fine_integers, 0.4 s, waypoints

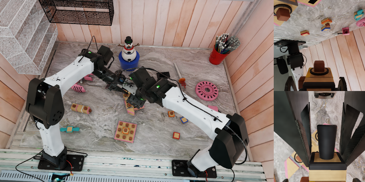R 287 -16 171, 41 36 -84, 87 -44 24, 69. L 308 17 174, -26 -80 -54, 87 -44 24, 31. Camera -91 -30 853, 50 1 -86, 4 -100 2
28727,-1572,17089,-24554,-16268,-8566,6854,30845,1729,17448,20267,10766,-8915,3069

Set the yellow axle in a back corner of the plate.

28659,-1624,17092,-24541,-16258,-8602,2962,30847,1728,17471,20265,10758,-8906,1902
